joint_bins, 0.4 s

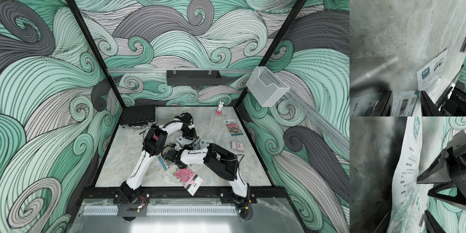R joints 62 125 71 -40 60 4, 291 -56 26, 76 -44 -48, 43 -22 88, 38. L joints -37 142 115 -47 37 -29, 365 -95 26, -19 -61 -77, -16 -75 64, 37. Camera -54 60 795, 64 0 -77, 0 -100 0

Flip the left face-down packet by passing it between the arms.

128 129 129 126 129 129 107 128 128 126 130 128 128 108
